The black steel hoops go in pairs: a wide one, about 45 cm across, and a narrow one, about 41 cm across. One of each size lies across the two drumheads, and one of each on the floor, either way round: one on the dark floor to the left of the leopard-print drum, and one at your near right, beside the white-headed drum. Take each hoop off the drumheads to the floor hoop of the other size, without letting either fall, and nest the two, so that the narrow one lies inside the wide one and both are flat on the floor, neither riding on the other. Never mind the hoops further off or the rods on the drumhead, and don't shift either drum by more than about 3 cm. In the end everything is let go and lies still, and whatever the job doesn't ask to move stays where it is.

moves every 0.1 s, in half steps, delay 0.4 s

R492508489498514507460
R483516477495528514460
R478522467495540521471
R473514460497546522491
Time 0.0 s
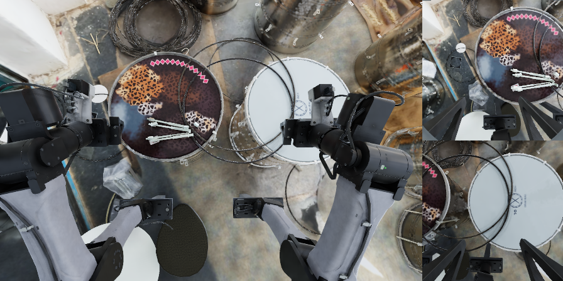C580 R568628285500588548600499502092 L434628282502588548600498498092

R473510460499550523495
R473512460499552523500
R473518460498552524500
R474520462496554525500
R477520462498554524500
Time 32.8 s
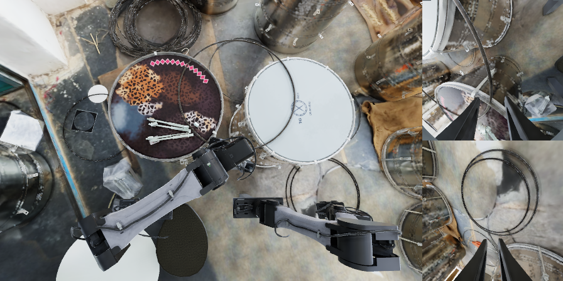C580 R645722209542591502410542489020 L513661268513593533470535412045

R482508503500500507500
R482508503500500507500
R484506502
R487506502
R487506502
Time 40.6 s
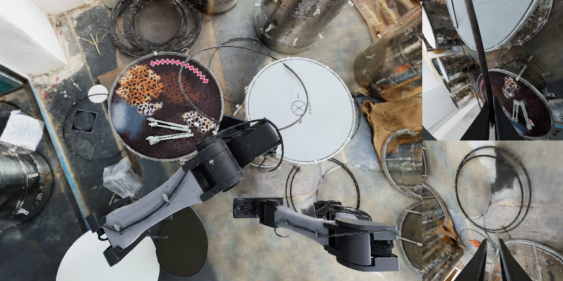C580 R641722210537593503408537490020 L520630282516581557477559423007

L500488507505502496500
L502488506505502496500
L502488506505502496500
L502488506505502496500
L500488507505502496500
L502458513520500490500
L503430520535500484500
L504402529549498479500
L502378533559494472500
L502362533562494467500
L501354532564492465500
L499352533566492464500
L501350534564492463500
L503350538564494463500
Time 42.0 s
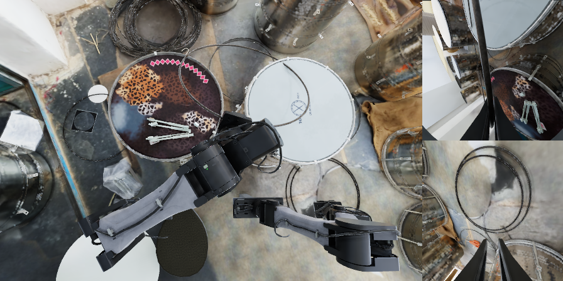C580 R641722210537593503408537490020 L521622286519570569479572433007

L505342544568496460500
L501334542571496458500
L497328540571498455500
L489350526556496458500
L481342521558496454500
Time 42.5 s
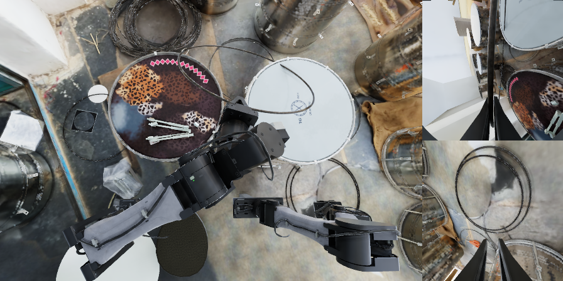C580 R641722210537593503408537490020 L523607293525544586486590458007

L477332517562498452500
L476350511553498454490
L470340507557498453492
L472358499548500454492
L473342500556502448492
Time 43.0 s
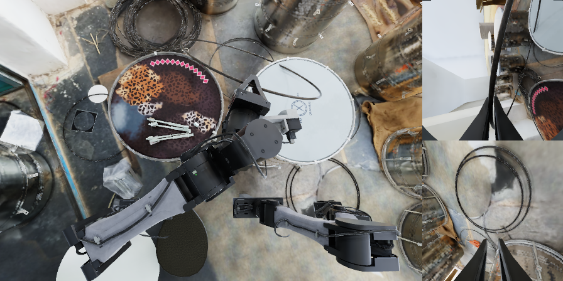C580 R641722210537593503408537490020 L528594300530519594491598484008

L472328503564504445492
L473346497556506451492
L478342497560508451492
L480334493566510451492
L483350487558510454492
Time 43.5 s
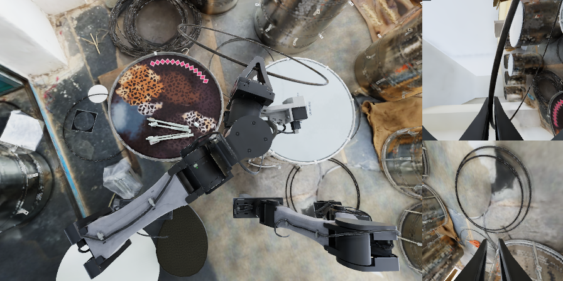C580 R641722210537593503408537490020 L528584304530499596495600502008

L476330481564512453492
L466336468556512454492
L460342460550512453492
L456364453541512458492
L450340470544512458492
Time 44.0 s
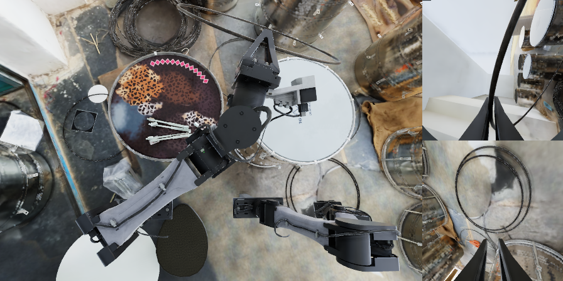C580 R641722210537593503408537490020 L529574310529479593502598522009

L453350473540512460492
L454364472537512463492
L452356478538512467492
L432346498537510470493
L434360494534510472493
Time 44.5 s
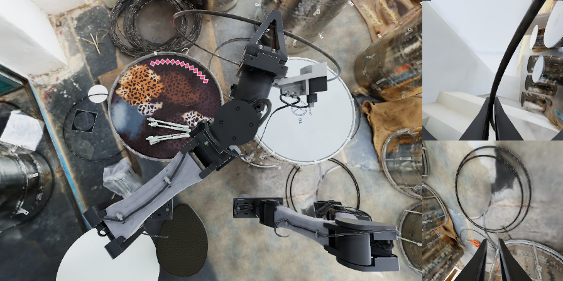C580 R641722210537593503408537490020 L529563312527466590508594533008

L411370501529506479493
L419404508524506485493
L420422519521508487494
L421446528517508490494
L448458514516512491494
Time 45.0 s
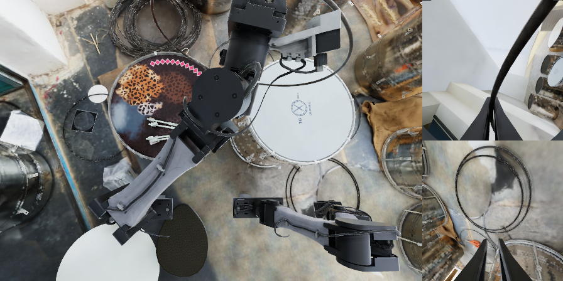C580 R641722210537593503408537490020 L520546317521454586514589544007

L450460510517512490494
L444456504519514489494
L429450505521512487494
L434448499522510486494
L432448493523510488494
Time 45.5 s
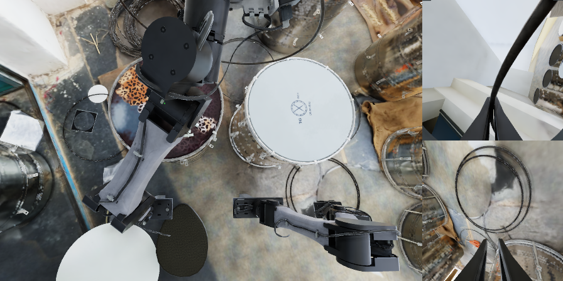C580 R641722210537593503408537490020 L505541328515453587510588546007

L433448490523510488494
L424450491522512489494
L435450486522510489494
L432454485521510492494
L434454484521510492494
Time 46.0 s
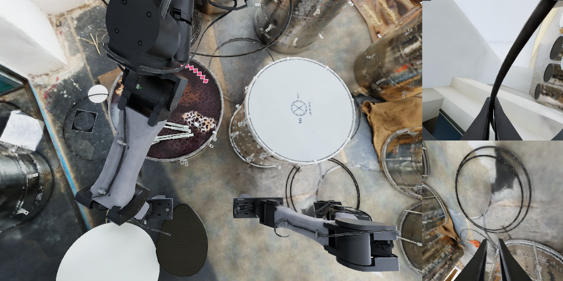C580 R641722210537593503408537490020 L492542336512453588506589546007

L425454486521510492494
L436454480521510492494
L436454480520508493494
L439456481521510495494
L429458485519510496494
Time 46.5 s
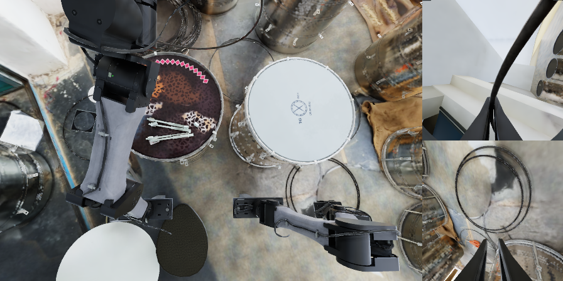C580 R641722210537593503408537490020 L478542342509453588504588547007

L440456479521508495494
L437458479521508495494
L439458478519508496494
L430460479519510496494
L441460477519508496494
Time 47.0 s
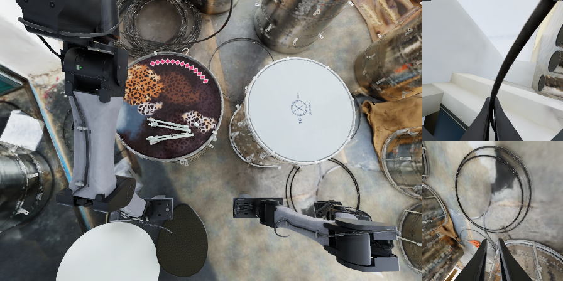C580 R641722210537593503408537490020 L462543346506454589501589546007

L441462477520506497494
L442466476520506497494
L435470476522504496494
L446470478522504496494
L445474479523500498494
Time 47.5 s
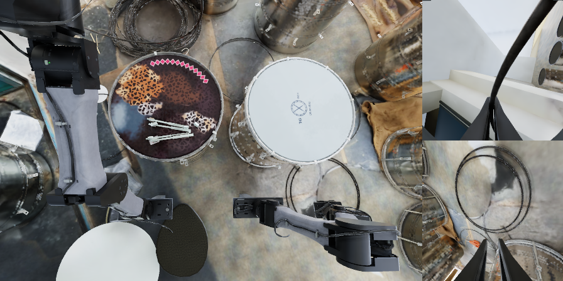C580 R641722210537593503408537490020 L446545349502456590498590544007

L445470476526500498494
L435474476526498498494
L444466472527498500494
L444468472529498499494
L445472473530498500494
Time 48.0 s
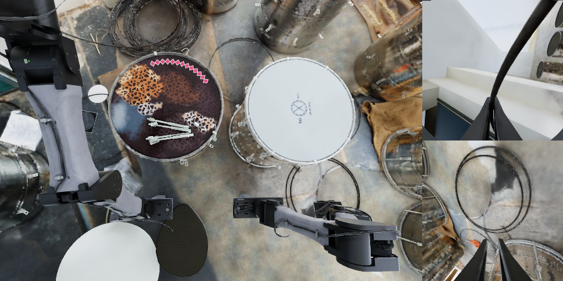C580 R641722210537593503408537490020 L432549351497459591495591541007

L438480476528496501494
L449472475528498501494
L449474475528498501494
L451476474530498503494
L443482473530498503494
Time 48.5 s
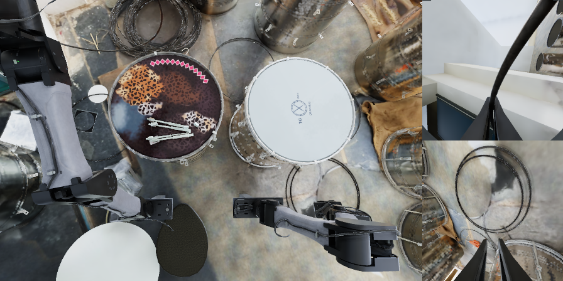C580 R641722210537593503408537490020 L418555353490460591492592539007

L454474472530500503494
L451478474528498504494
L453480473528500504494
L448484474528498504494
L457478472528500504494
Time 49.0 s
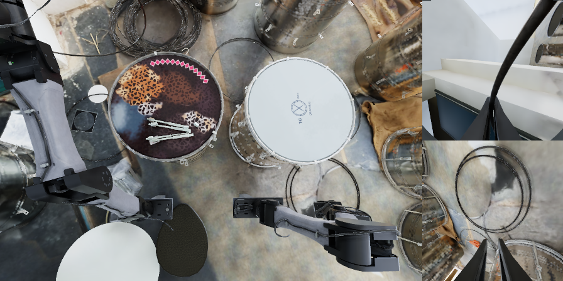C580 R641722210537593503408537490020 L404563355482461591489592537007

L455482473528500504494
L455486473529500506494
L448490474529498506494
L461480471529500506494
L460484472528500507494
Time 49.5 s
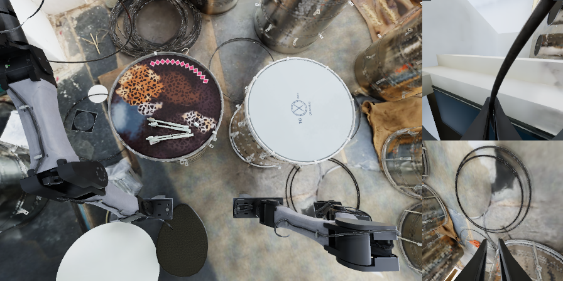C580 R641722210537593503408537490020 L391571357476463590487593535007

L459484471528500507494
L454488472529500509494
L463482470529502509494
L461488471528500507494
L463492473528502507494
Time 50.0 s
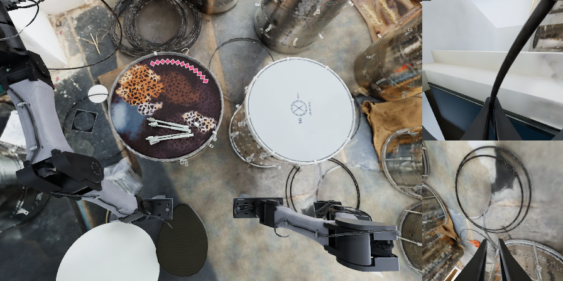C580 R641722210537593503408537490020 L379581358470464588485593533007

L458494474529500509494
L469484471529502509494
L466488471526502508494
L463490470527502510494
L459494471527500510494
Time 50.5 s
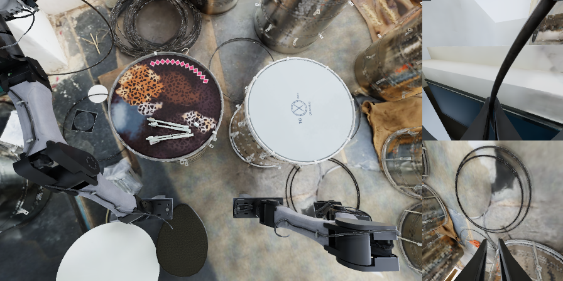C580 R641722210537593503408537490020 L367590359465464587484593532007

L469484471527502510494
L469486471527502510494
L470480470528502511494
L466480471529502513494
L476466468531502515494
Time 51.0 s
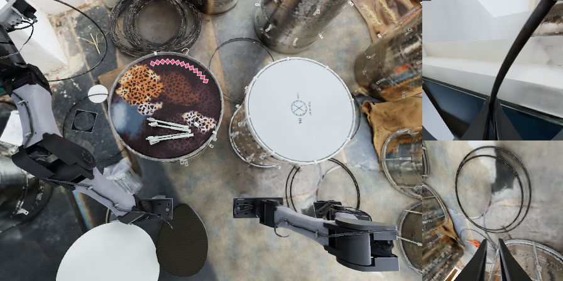C580 R641722210537593503408537490020 L356603359460466585483594529007

L475464469531502515494
L473458467533502515494
L471456467536502518494
L481444467536504518494
L478452467533504518494
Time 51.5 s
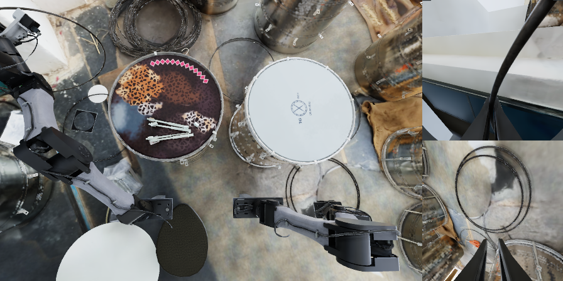C580 R641722210537593503408537490020 L346618360456471585484596525007

L477456469532504516494
L473462470533502518494
L481454471532504516494
L480462473532504516494
L477466472532504516494
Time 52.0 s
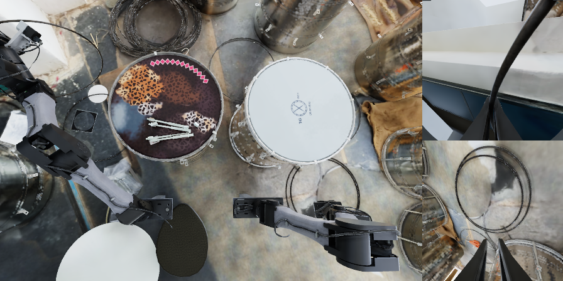C580 R641722210537593503408537490020 L337630360453471583484596524007

L475470473532504516494
L484458472530504517494
L487466469529504516494
L493472470529504516494
L495480469530504517494
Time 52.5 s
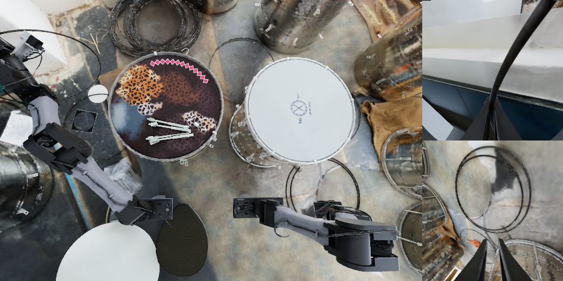C580 R641722210537593503408537490020 L329642360450471582483596524007

L500466470530506517494
L502472466530506517494
L504474462530506517494
L508476460531506519494
L510464463531506519494
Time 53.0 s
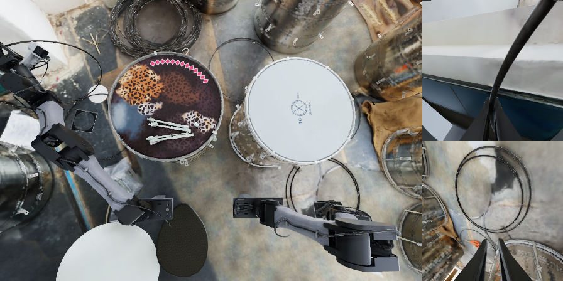C580 R641722210537593503408537490020 L323656359448473581484596522007

L515478459529506516494
L520492456526506515494
L523514453524508512494
L519520459519508509494
L521532455514508505508
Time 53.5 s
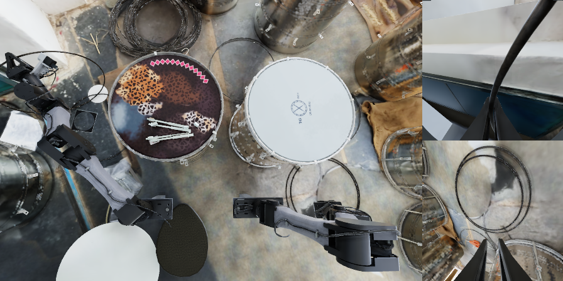C580 R641722210537593503408537490020 L322667357447472580483596522007

L522542452508506501500
L521550455505506496500
L513554463497506490500
L506556471493506488500
L501560477489506486500
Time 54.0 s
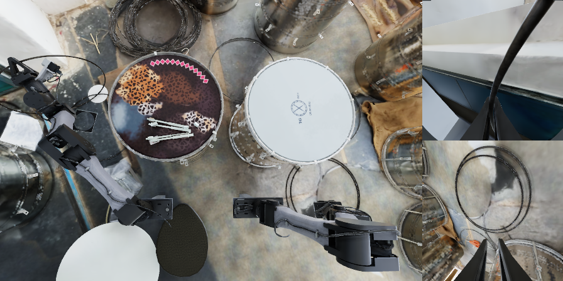C580 R641722210537593503408537490020 L325667352450460577476592532007

L499562481488506484500
L495566484487508482500
L495568484486508481500
L494572485485506479500
L493572490483506480500
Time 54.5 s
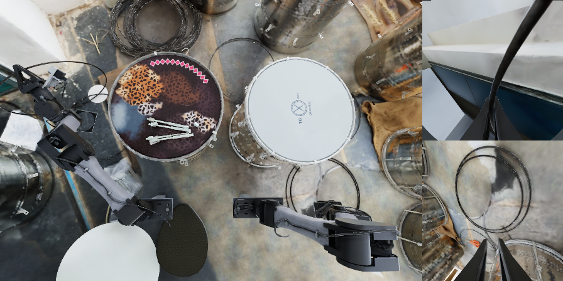C580 R641722210537593503408537490020 L330667346453453574471588538007

L491570494483506480500
L489570498482506479500
L489570498482506479500
L487570499482506479500
L487570499482506479500
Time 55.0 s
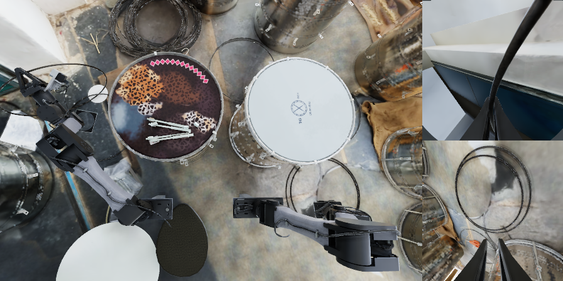C580 R641722210537593503408537490020 L331667343453451574470587539007

L487570499482506479500
L487570499482506479500
L487570499482506479500
L487570499482506479500
L487568502483506480500
L488566507484504482500
L493564510485504483500
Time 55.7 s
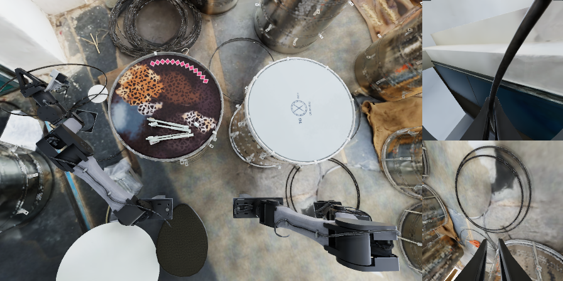C580 R641722210537593503408537490020 L332667343453451574470587539007

L495564514484504485500
L496564515484504485500
L495564514484504485500
L495564514484504485500
L495564514484504485500
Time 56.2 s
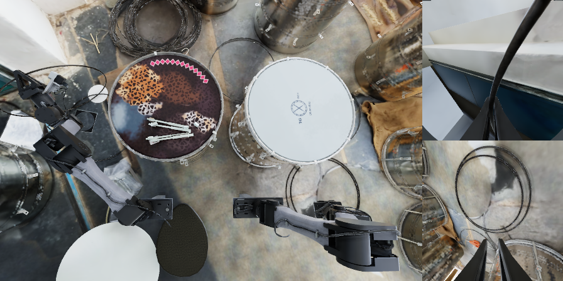C580 R641722210537593503408537490020 L330667341453452575473588539007

L495564514484502485500
L495564514484502485500
L495564514484502485500
L495564514484502485500
L500500500500500500500
hold
hold
hold
hold
hold
L500500500
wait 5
L504514495488500491500
L506528488476500481500
L508546487467502472500
L504560489461502467500
L506568488457502465500
L512576486454502462500
L523578483449504461500
L529578481448506459500
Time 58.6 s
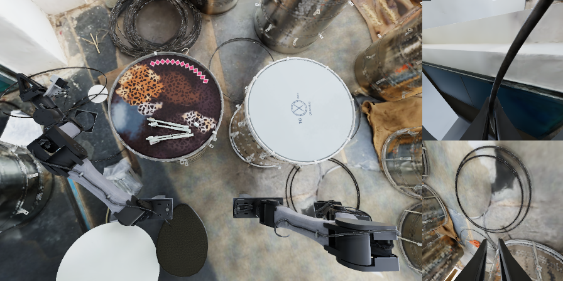C580 R641722210537593503408537490020 L333669338451463579479593531008

L533576478444506457500
L536574478445508456500
L532566489458508464500
L533560491462508466500
L534556489466508468500
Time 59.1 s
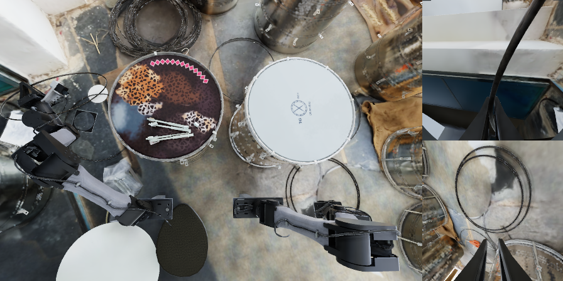C580 R641722210537593503408537490020 L335672330445490583494599508008

L537554486463508467500
L532550493471508471500
L531546495475508473500
L530540493478508477500
L531538492476508478500
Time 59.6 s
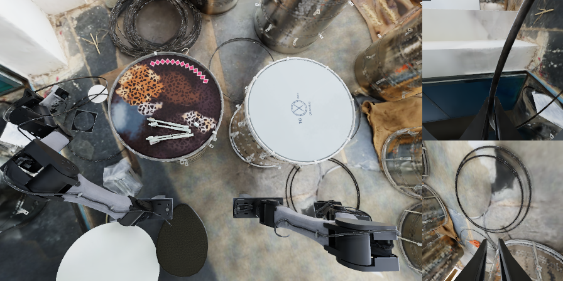C580 R641722210537593503408537490020 L337675325445516582508599486009

L530534490476508478500
L529532489475508479500
L525528494480506483500
L522522499485506486500
L516518505493506490500
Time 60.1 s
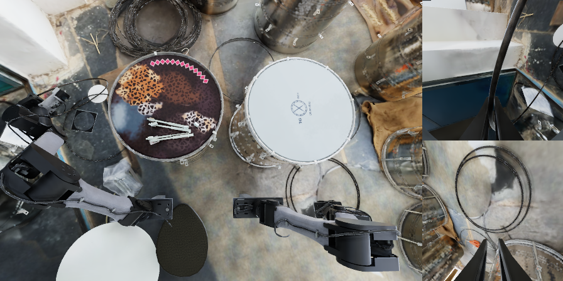C580 R641722210537593503408537490020 L339677322447530579516595474009

L514516509494506492500
L513514511495506494500
L513514511495506494500
L513514511497506492500
L513514511497506492500
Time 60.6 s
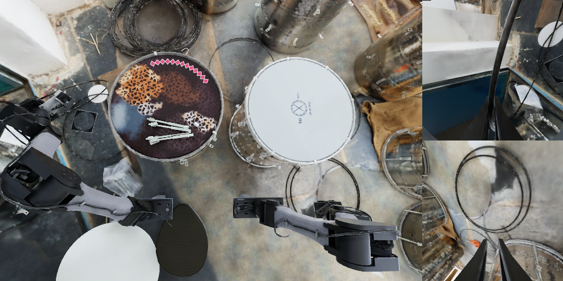C580 R641722210537593503408537490020 L341679319449540577521592466008

L513514511497506492500
L513514511497504492500
L513512511498504494500
L513514511498506494500
L513512511498504494500
L513514511497504492500
L513514511498506494490
L513512511498504494492
L513512511498504494492
L513514511498504494492
L513514511498504494492
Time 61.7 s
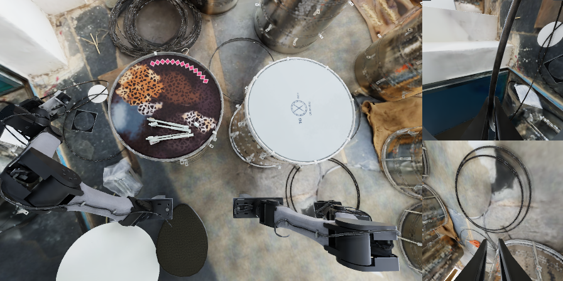C580 R641722210537593503408537490020 L341679319450540577521592466008

L506482515502504499492
L501450519507504502492
L493414525513504511492
L489380533520506517492
L482342540528506524492
L484346539529506526492
L486348538530506527492
L486350535533506528492
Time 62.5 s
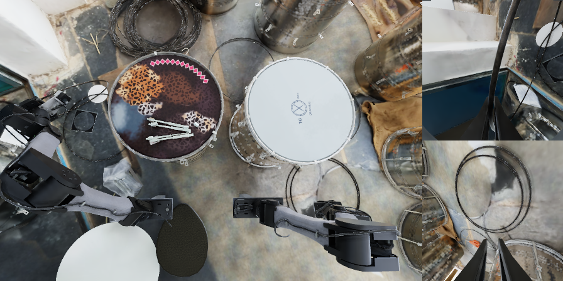C580 R641722210537593503408537490020 L341679319450542576522591465008

L486350535533506528492
L486350535533506528492
L487350537533506528492
L487350537533506528492
L486350535533506528492
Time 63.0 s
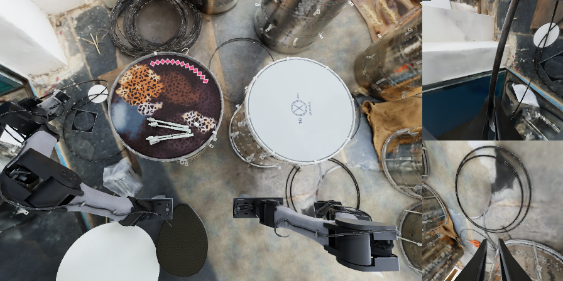C580 R641722210537593503408537490020 L341679319451544575524590463008

L486350535533506528492
L487350537533506528492
L486350535533506528492
L487350537533506528492
L487350537533506528493
L500500500500500500492
hold
L498494501
L500490503
L501490504
L499490506
L500492503
L500498500500500500493
L500500500
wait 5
L488480521
L475460541502502503493
L464438556505502506493
L457418566511504512493
L453402572515502517493
L450382577521502522493
L451364581523502525493
L462368570526502528493
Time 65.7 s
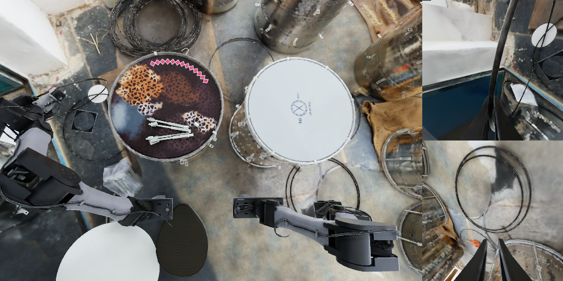C580 R641722210537593503408537490020 L338678321453549573528587460008

L463348572529502529493
L469352563531502532493
L471354559531502532493
L476356552533502535493
L477356549533502535493
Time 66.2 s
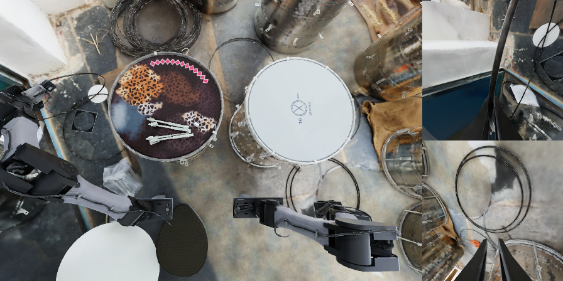C580 R641722210537593503408537490020 L333676327455554571532584456008

L475356551533502535493
L475358551535502534493
L475358551536502536493
L475358551536502536493
L475358551536502536493
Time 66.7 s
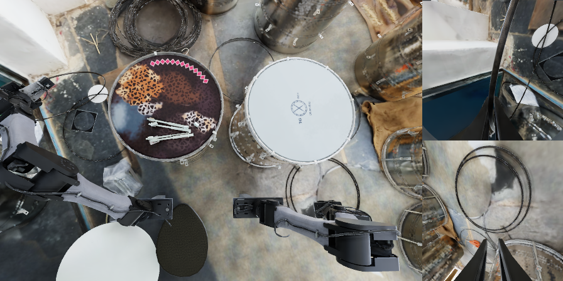C580 R641722210537593503408537490020 L332675328456556570533583454008

L475358551536502536493
L475358551536502536493
L475358551536502536493
L474360549536502536493
L500500500500500500493
L500500500500500500493
L499506496
L492490503506500505493
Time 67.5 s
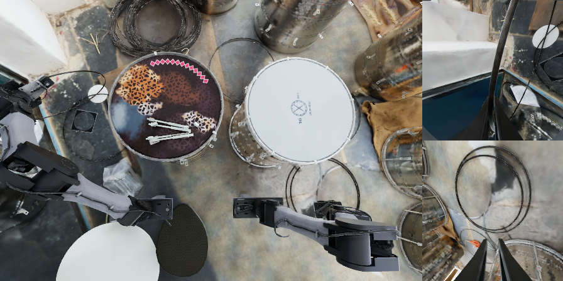C580 R641722210537593503408537490020 L333673330456555571532583455008

L484476509510500510493
L486476508510500510493
L487474509510500510493
L492470509509500508493
L493468508508500507493
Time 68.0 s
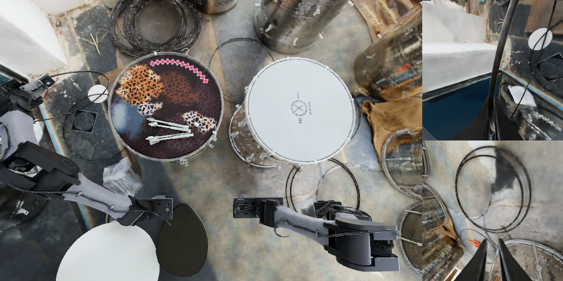C580 R641722210537593503408537490020 L335675330459559569534581452008

L493470508508500507493
L492470509508500507493
L492470509509500508493
L492470509509500508493
L492470509509500508493
L492470509509500508493
L492470509509500508493
L492470509509500508493
L492470509509500508493
L492470509509500508493
L492470509509500508493
L493470508508500507493
L493472508508500507493
L493472508508500507493
L493472508508500507493
L493472508508500507493
L493472508508500507493
L493472508508500507493
L493474508508500507493
L493474508508500507493
L495478506506500505493
L497482502504500505493
L497484502
L497484502
L497484502
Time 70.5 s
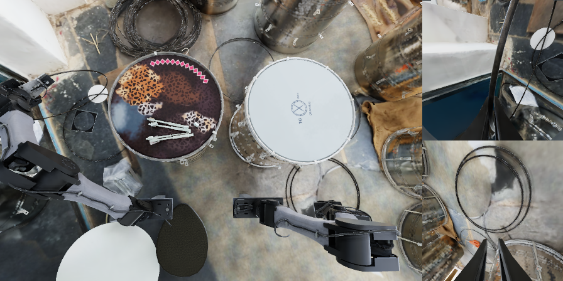C580 R641722210537593503408537490020 L334673330458558570533582453008

L498484501
L498484501
L497484502
L497484502
L498484501
L498484501
L498484501
L493462508505500506493
L489438513507500510493
L475436533512498513493
L464448552513498515493
L460496557511496512493
L460556554506496505493
L470608537
L478626524495496496493
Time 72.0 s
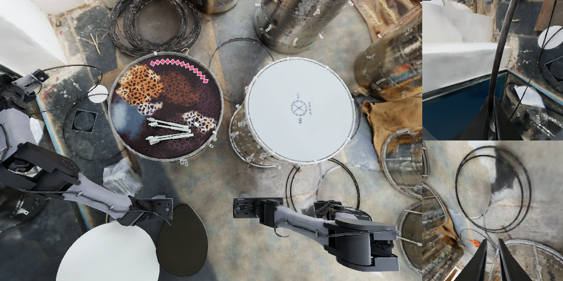C580 R641722210537593503408537490020 L332665333455552573529586457008

L492604499499496498493
L503566483505496504493
L508540477508498507493
L506512481508498507492
L508516477504498502507
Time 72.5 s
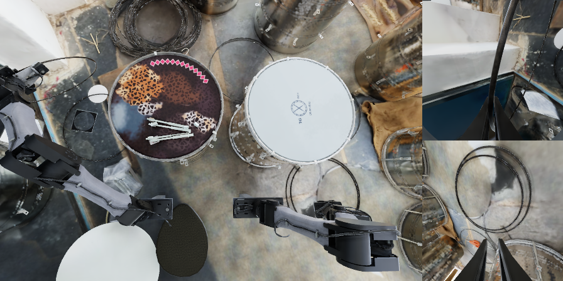C580 R641722210537593503408537490020 L327672342453547574526588460008

L507518475
L510522473
L510524473
L510526473
L510530473
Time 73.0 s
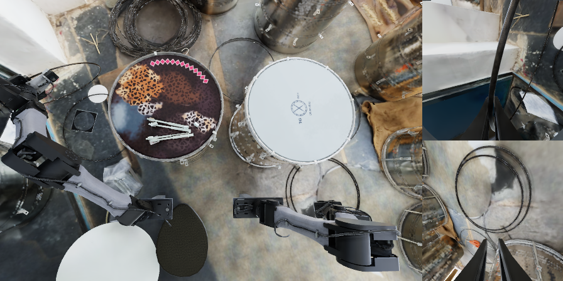C580 R641722210537593503408537490020 L329679340451543576524590464008

L511532472496500495500
L511532474496500495500
L509532476495500494500
L510530480494500492500
L509530481492500493500
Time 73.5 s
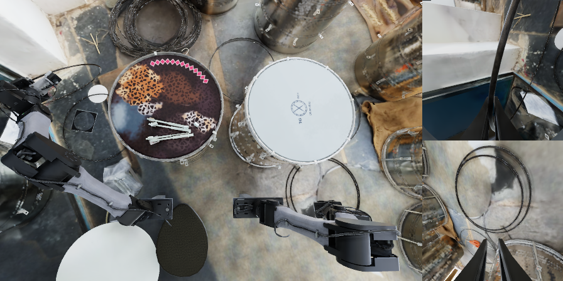C580 R641722210537593503408537490020 L330680339450540577522592467008

L509530481492500493500
L507530480491500492500
L507530480491500492500
L507530480491500492500
L507530480491500492500
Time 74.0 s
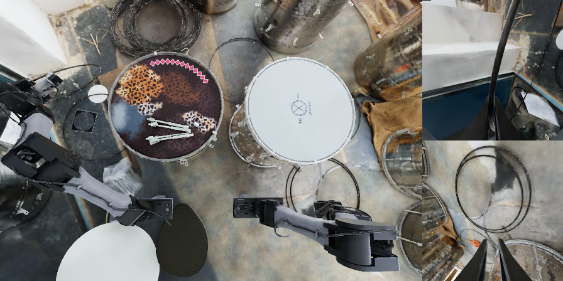C580 R641722210537593503408537490020 L330680338450538578521592468008

L509530481491500492500
L509530481491500492500
L505528484492500493500
L507528485492500493500
L505526486492500493500
L505526486492500493500
L505526486492500493500
L505526486492500493500
